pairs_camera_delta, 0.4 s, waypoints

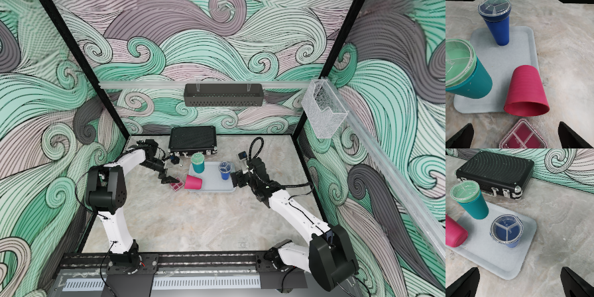R 80 105 848, -35 -19 92, 91 -32 28, 88. L -222 126 920, 76 41 51, -2 79 -61, 92. Camera 898, 1 -64 -77

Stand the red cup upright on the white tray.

R: position x=+0 y=+0 z=+0 rotation rx=+0.0 ry=-0.1 rz=-0.1 grip=+1 | L: position x=+4 y=+15 z=-2 rotation rx=-4.2 ry=+1.0 rz=+0.4 grip=+1
